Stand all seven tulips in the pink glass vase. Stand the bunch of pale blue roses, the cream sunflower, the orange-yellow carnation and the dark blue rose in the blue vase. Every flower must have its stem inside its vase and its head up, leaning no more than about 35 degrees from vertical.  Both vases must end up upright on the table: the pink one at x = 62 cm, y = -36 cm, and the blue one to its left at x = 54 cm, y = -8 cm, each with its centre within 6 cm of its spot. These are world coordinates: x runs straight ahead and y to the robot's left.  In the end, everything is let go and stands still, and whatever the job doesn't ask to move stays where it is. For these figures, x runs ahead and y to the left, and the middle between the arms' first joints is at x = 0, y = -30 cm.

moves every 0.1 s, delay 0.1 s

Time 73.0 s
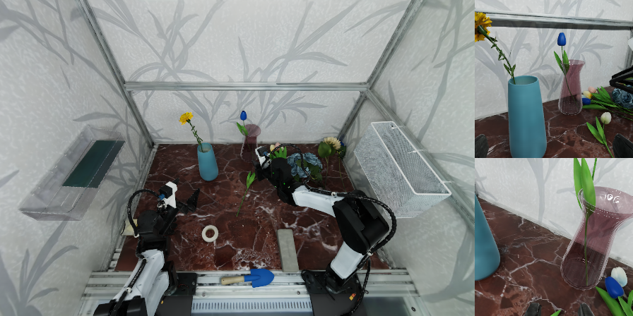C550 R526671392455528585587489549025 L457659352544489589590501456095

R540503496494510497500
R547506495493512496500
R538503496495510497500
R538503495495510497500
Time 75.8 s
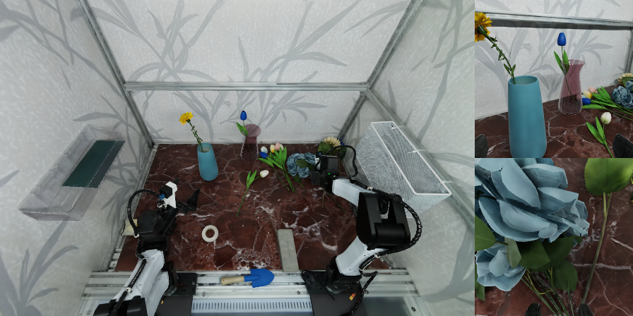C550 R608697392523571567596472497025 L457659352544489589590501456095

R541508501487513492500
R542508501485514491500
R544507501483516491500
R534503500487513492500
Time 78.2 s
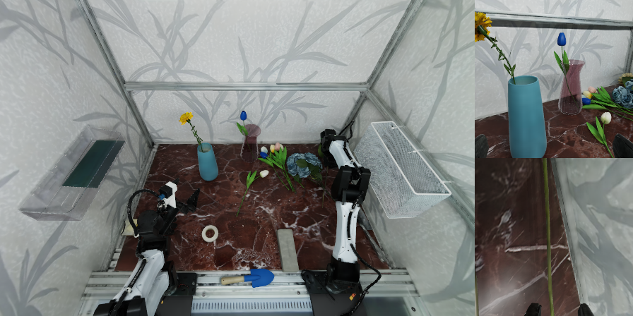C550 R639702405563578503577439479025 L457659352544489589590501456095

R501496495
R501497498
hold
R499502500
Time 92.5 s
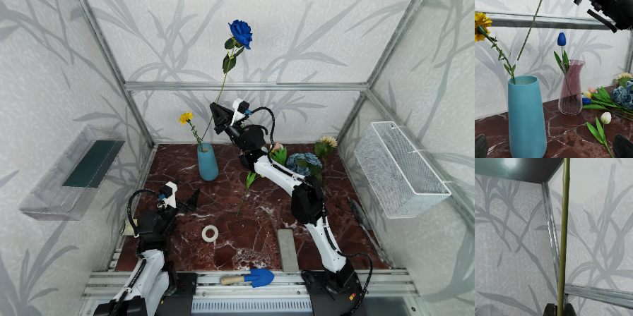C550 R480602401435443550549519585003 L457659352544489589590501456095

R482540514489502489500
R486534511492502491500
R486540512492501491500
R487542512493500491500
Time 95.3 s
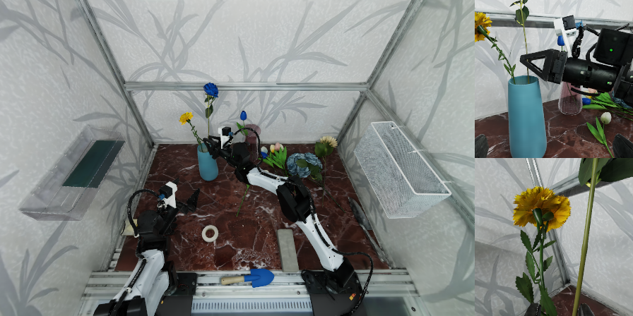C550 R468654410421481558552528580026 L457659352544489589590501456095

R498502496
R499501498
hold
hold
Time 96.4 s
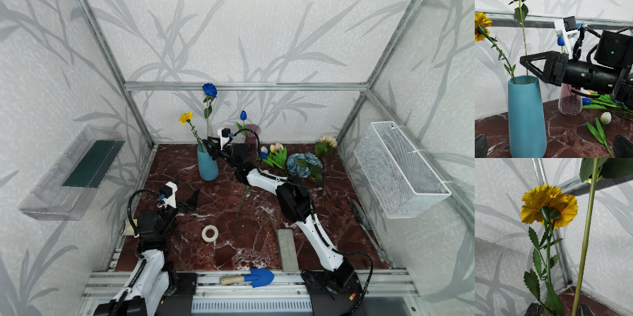C550 R467654408420480556551526582026 L457659352544489589590501456095

R521496487
R531481480
R540480480498502500500
R544474483498503500500
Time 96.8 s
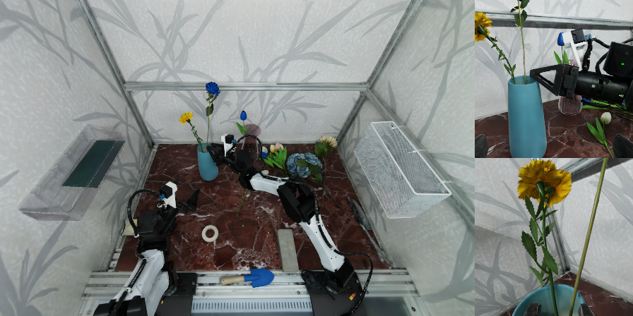C550 R472662404420485558552528581026 L457659352544489589590501456095

R540469488499503501500
R544466496498505502500
R547469499497507501500
R550477498494508499500
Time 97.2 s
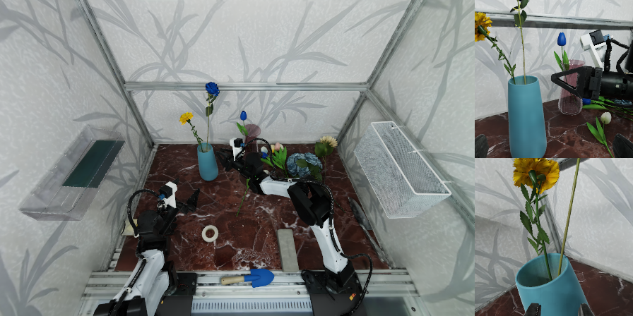C550 R484664399421493560556530577026 L457659352544489589590501456095

R537479499495506500500
R537482500494506499500
R539487500492507498500
R548493498490508496500
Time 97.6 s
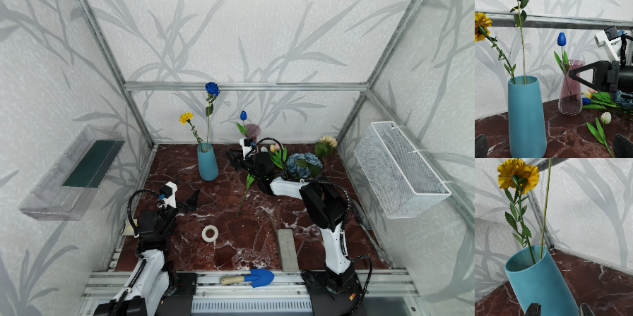C550 R495664398424501565561532572026 L457659352544489589590501456095

R538487500493507498500
R539487500493507497500
R540491498492507496500
R547496496489509495500
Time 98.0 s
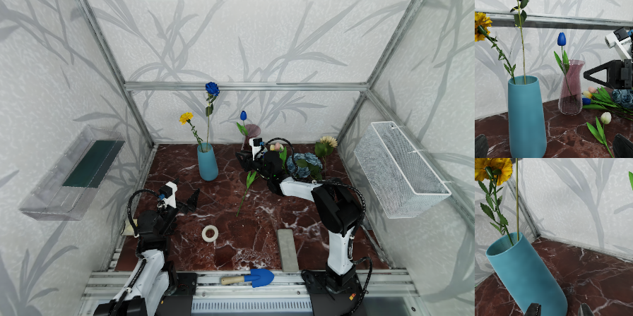C550 R506666398428511569567535565026 L457659352544489589590501456095

R538491498492507497500
R539492498493508497500
R541495497492508496500
R548500495489509494500
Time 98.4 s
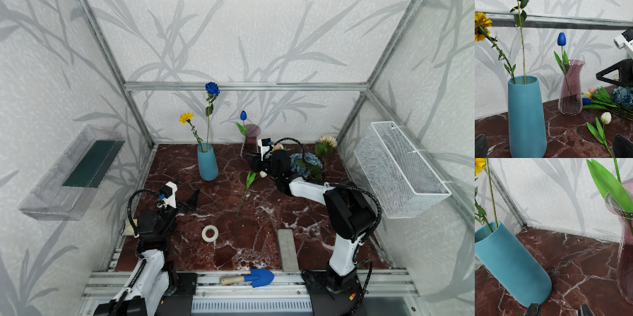C550 R517669397433522571573537557026 L457659352544489589590501456095

R539494497493507496500
R539493496493507495500
R540497494492507494500
R547501493490508493500
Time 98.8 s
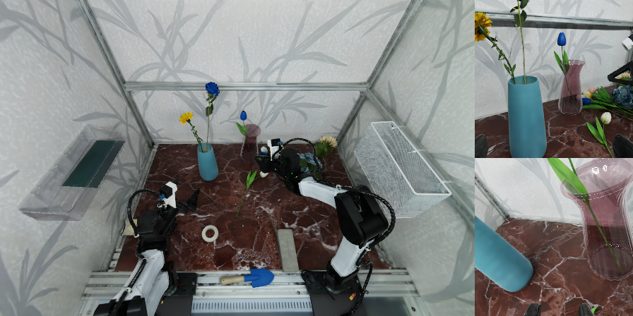C550 R529672397440533573579538548026 L457659352544489589590501456095

R539497494493507494500
R539498494492507494500
R540500492491507493500
R547502491490508492500
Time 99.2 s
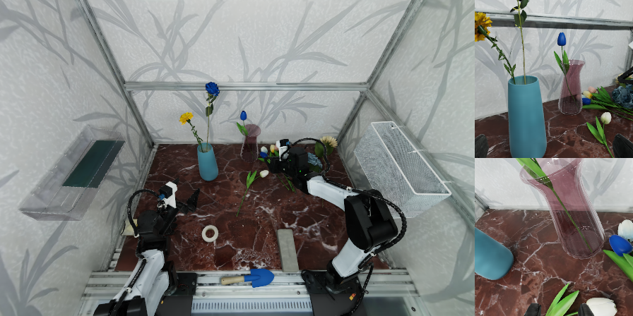C550 R540675396448544573585537539026 L457659352544489589590501456095

R539496493493507494500
R540496493493507494500
R540498493492507493500
R547498493491508492500
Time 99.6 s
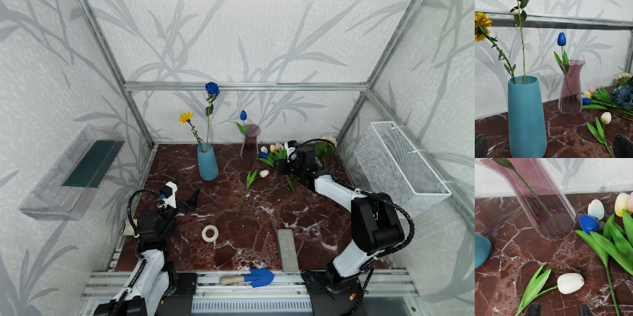C550 R552679394456555571589534529026 L457659352544489589590501456095

R538492496494507494500
R538488497495507494500
R539486498495507493500
R546488499494508492500
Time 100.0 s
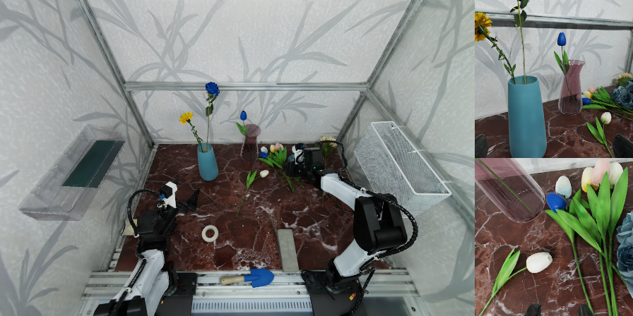C550 R563685393464566566593531519026 L457659352544489589590501456095

R538487499496506494500
R539491499494507493500
R539496498492507493500
R546499500490508492500
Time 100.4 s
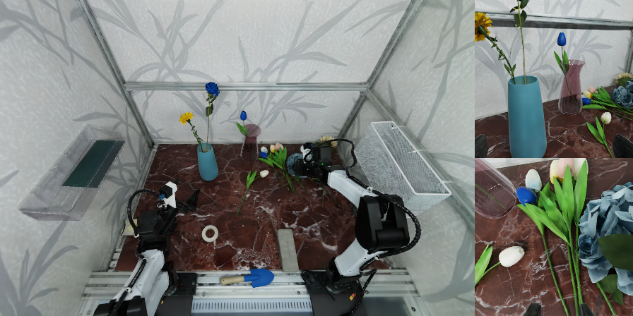C550 R574685393472572563596527511026 L457659352544489589590501456095

R538501499492507493500
R538506498490507493500
R539507498489507493500
R545506502488508492500
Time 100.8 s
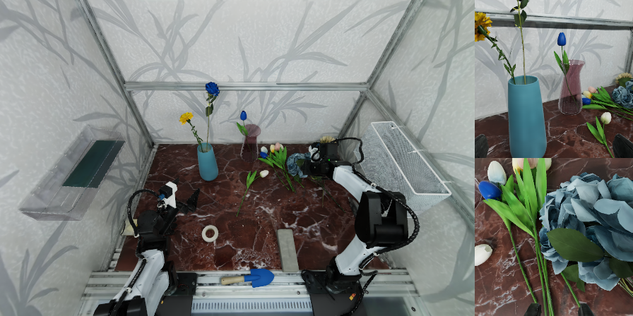C550 R586688393481579558598521503026 L457659352544489589590501456095

R538502500491507493500
R538503500491507493500
R539505501490507493500
R545507505488508493500
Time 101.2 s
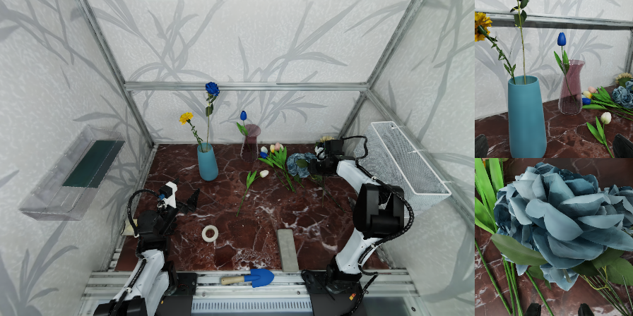C550 R596692395490586551599515494026 L457659352544489589590501456095

R537504502490507494500
R537505501489507494500
R537505502488507494500
R542507508488508493500
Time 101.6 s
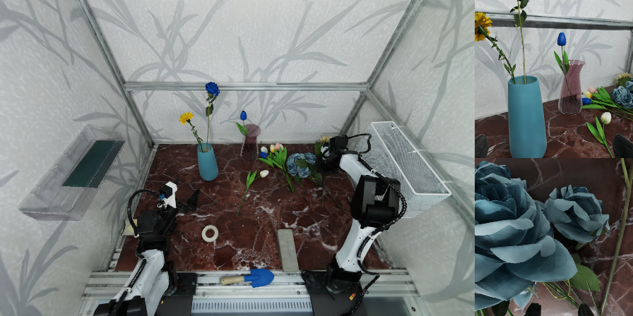C550 R607697399497590543599510487026 L457659352544489589590501456095

R534505502490507495500
R532506498489506495500
R527503499489505496500
R527501504491505496500
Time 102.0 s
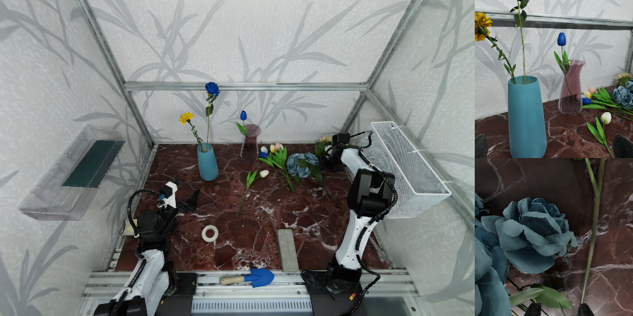C550 R616701403503594534598504481026 L457659352544489589590501456095

R526502500491505496500
R522501495491505497500
R518498494492504497500
R516497495494504497500
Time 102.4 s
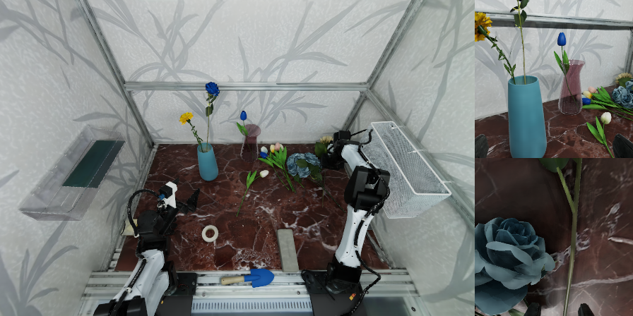C550 R621704406506596529597500477026 L457659352544489589590501456095

R515496494494504498500
R515497495495504498500
R516497496495504498500
R515497495495504498500
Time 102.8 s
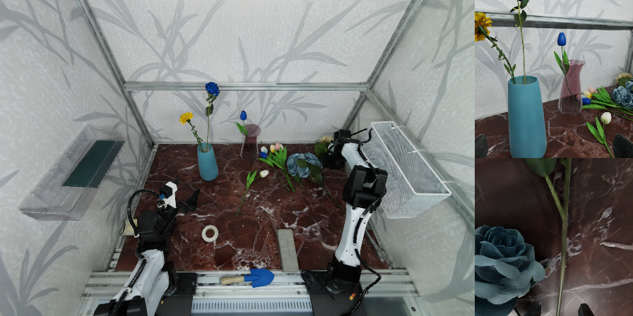C550 R624705408508596526597498476026 L457659352544489589590501456095

R513496495495503498500
R511494493496503498500
R509493492496503499500
R508493492497503499500
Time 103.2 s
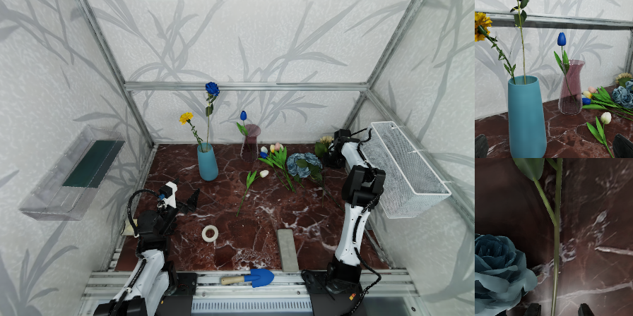C550 R625706408509597523597497475026 L457659352544489589590501456095

R508492493498503499500
R508493493498503499500
R507493494498502499500
R505493497
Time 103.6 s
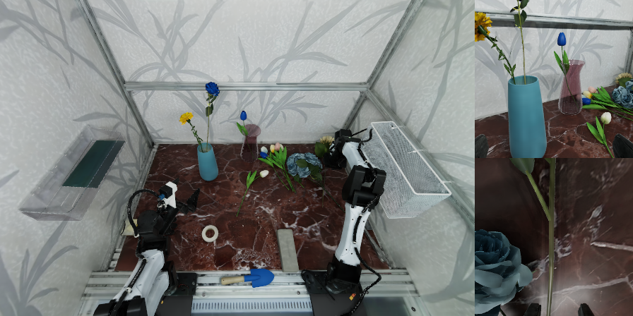C550 R626706407510597521597496474026 L457659352544489589590501456095

R502496498
hold
hold
hold
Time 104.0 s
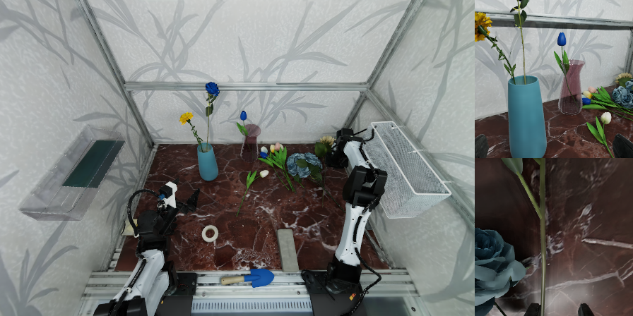C550 R628704407510597521596495474026 L457659352544489589590501456095

hold
R499502501
R499504501
R498507502
R498509503501501501500
R497511504
R497513505501501502500
R496513506
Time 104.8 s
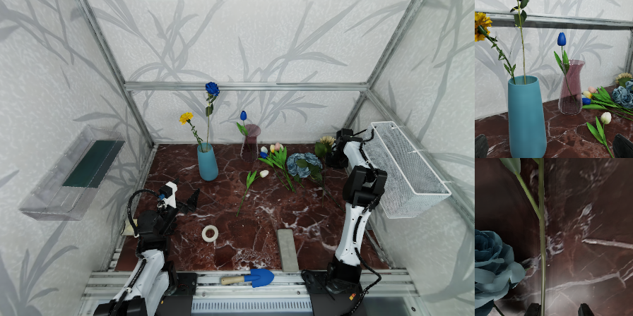C550 R628705407511597521596495473026 L457659352544489589590501456095

R496514506502500503500
R495515506502500503500
R495515506502500503500
R495515507502500503500
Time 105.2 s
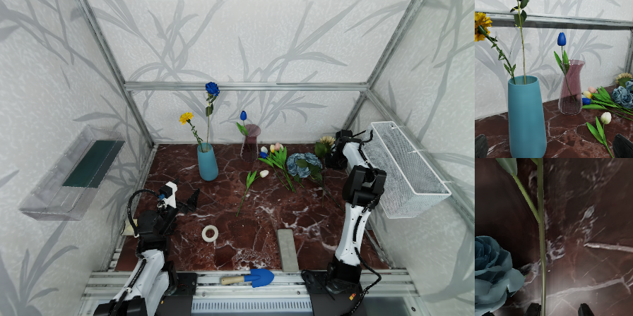C550 R628707407510597521596496472026 L457659352544489589590501456095

R495517507501500503500
R495521506501500503500
R495522506500500503500
R496519506
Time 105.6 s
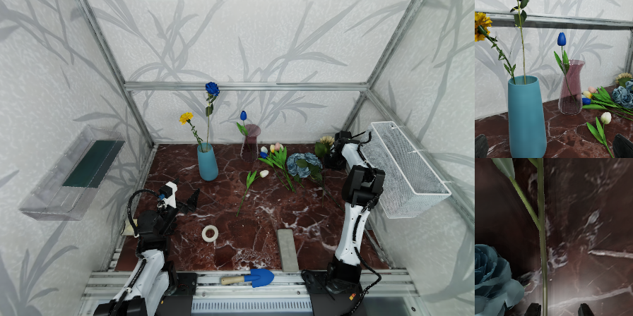C550 R627710408510597522596497471026 L457659352544489589590501456095

R497517506
R497514507502499502500
R497512508502499502500
R496513507
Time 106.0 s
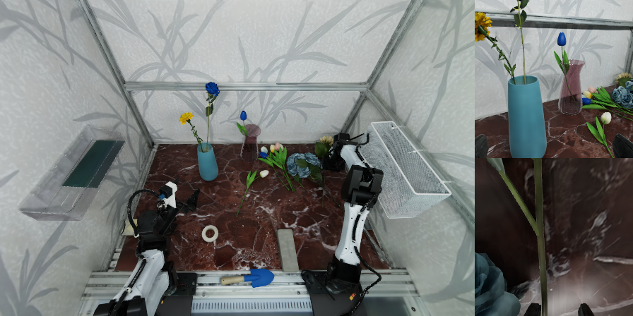C550 R627713409509597521596497471026 L457659352544489589590501456095

R496514505
R496512505
R496508506502499502495
R496507505502499502495
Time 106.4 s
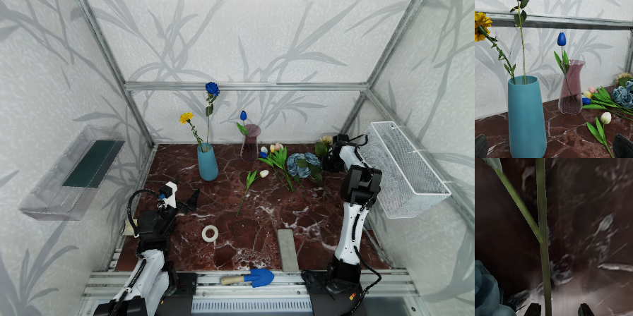C550 R628716410509597521596497471024 L457659352544489589590501456095

R496507504502499502494
R496507503501499502494
R496507503501499502494
R496506502501499502494
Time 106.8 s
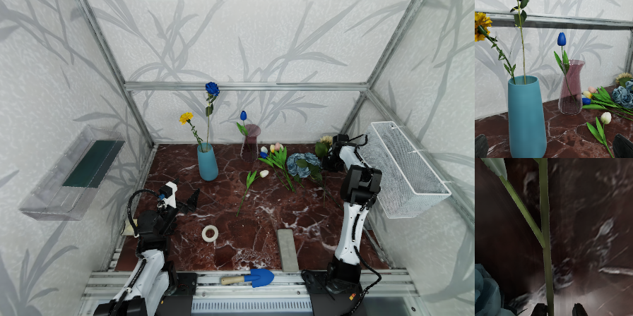C550 R627716410509597522596498471016 L457659352544489589590501456095

R496506502500499502494
R497506501500499501495
R498504501500500501495
R500500501500500500495
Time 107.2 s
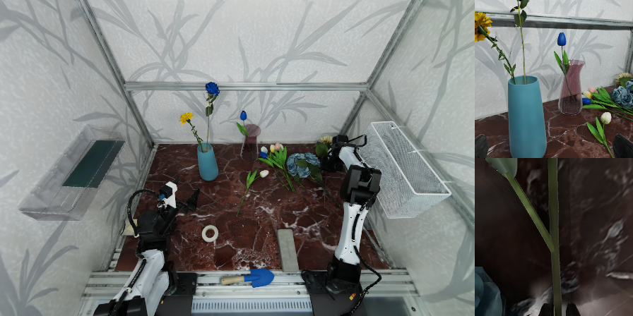C550 R627718410507597522596499471006 L457659352544489589590501456095

hold
hold
hold
R500499500500500500507
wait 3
R500495501502500499505
R501491501504500499500
R501481502508500497500
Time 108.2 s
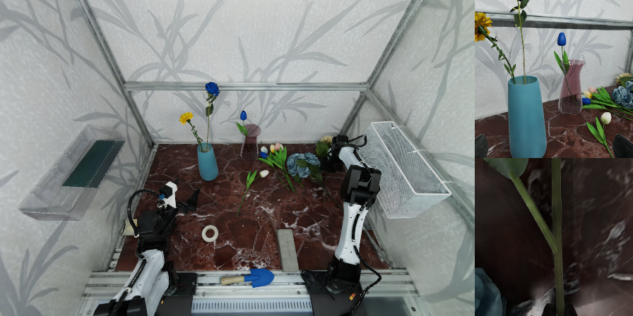C550 R627718410507597523596500471004 L457659352544489589590501456095

R501471503513500496500
R500461505517499495500
R501450511521498494500
R501442519525497493500
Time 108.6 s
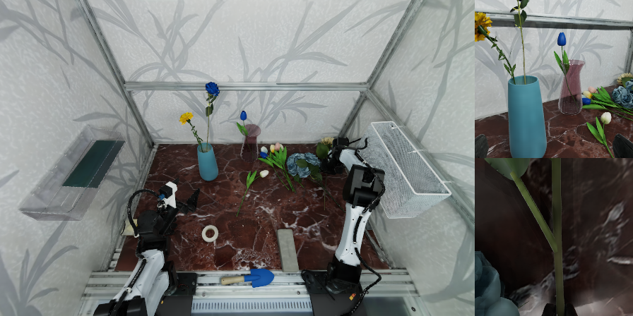C550 R626717407508596527596500471004 L457659352544489589590501456095

R501437522527497492500
R498438523527495492500
R496441523526494493500
R493443524526493493500
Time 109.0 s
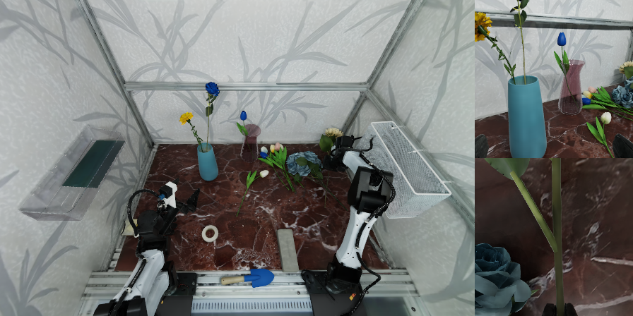C550 R626706410512589543596501472004 L457659352544489589590501456095

R492444524526492494500
R491443524526491494500
R491441526526491494500
R491439527527490494500
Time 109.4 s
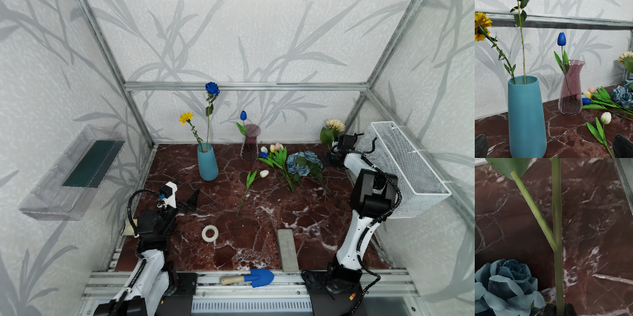C550 R625698413512581558597502478004 L457659352544489589590501456095

R490438527527490494500
R491438527527489495500
R492437527526489495500
R491434525526488495500
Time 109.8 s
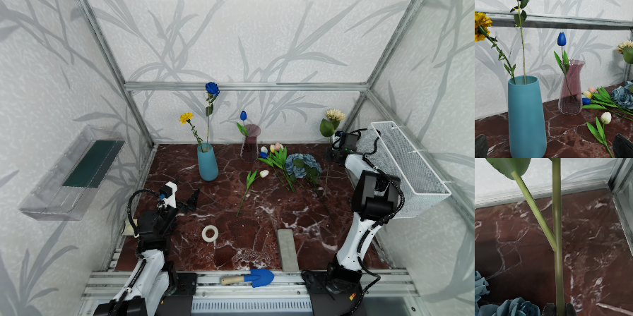C550 R623690420508569571599503486004 L457659352544489589590501456095

R491430522526488494500
R484419516527486493500
R486427511523488493500
R480420506523487492500
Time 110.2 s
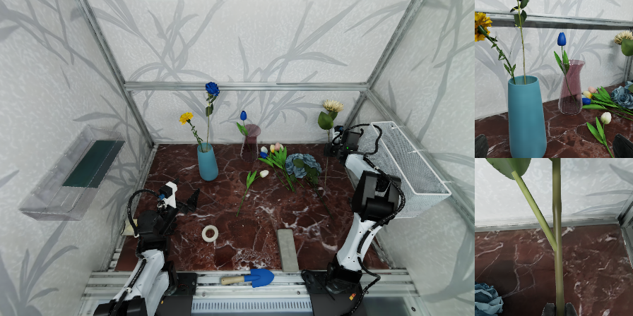C550 R620681425501558581600503496004 L457659352544489589590501456095

R469417499522485492500
R472431498518487493500
R462427494519485493500
R453429491519484494500
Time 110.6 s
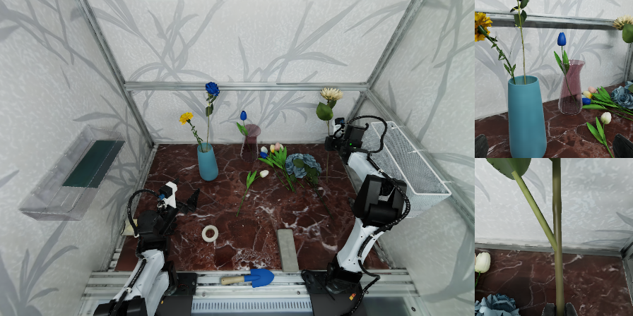C550 R615666426494548588600498508004 L457659352544489589590501456095

R445427486519483495500
R456438489517487496500
R454438487517488497500
R452441485517489499500
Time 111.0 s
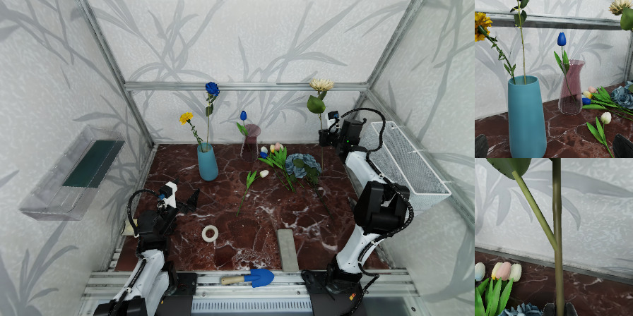C550 R601653423483539590598495521004 L457659352544489589590501456095

R448445483517489500500
R448444482517490501500
R454444483517492501500
R470452487515495502500
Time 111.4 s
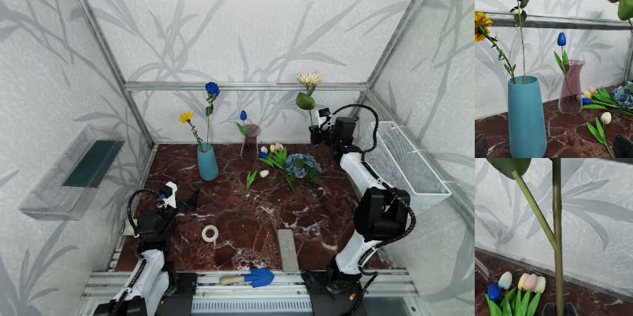C550 R586645420473532591595493531004 L457659352544489589590501456095

R471454486515496502500
R469456485514496503500
R461454483515495504500
R470455485514497503500
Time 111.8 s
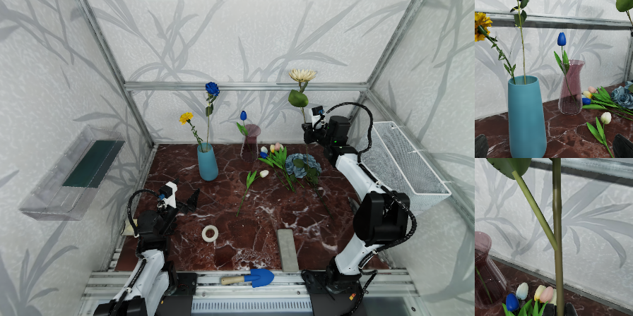C550 R575640418466526590593492537004 L457659352544489589590501456095

R471453485515498504500
R472453484515498505500
R465452482515498505500
R473456484514498504500
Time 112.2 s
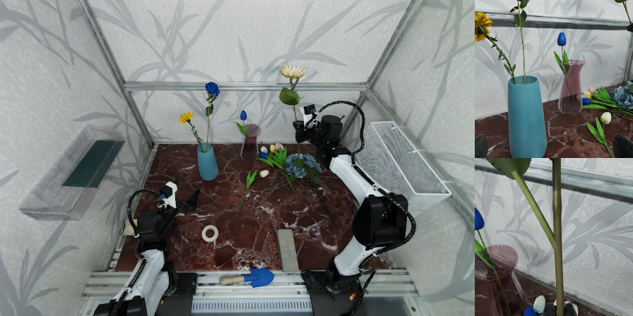C550 R564635415461520590591493541004 L457659352544489589590501456095

R473455484515499505500
R473454484515499506500
R466452481516498507500
R473456482514499506500
